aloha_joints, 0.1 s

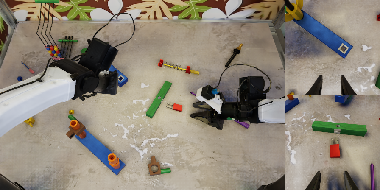R joints -2 103 37 1 -55 -58, 307 -172 28, 25 81 -53, 94 -32 -5, 37. L joints -31 99 68 -30 -11 -22, 373 120 100, 49 -7 -87, -12 -99 1, 30. Camera -6 -5 720, 48 1 -88, 1 -100 -1
[-0.547, 1.726, 1.180, -0.532, -0.198, -0.376, 0.33, -0.037, 1.796, 0.645, 0.015, -0.965, -1.016, 0.40]

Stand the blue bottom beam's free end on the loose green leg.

[-0.462, 1.680, 1.200, -0.458, -0.178, -0.302, 0.32, -0.084, 1.674, 0.643, 0.010, -0.997, -0.970, 0.41]
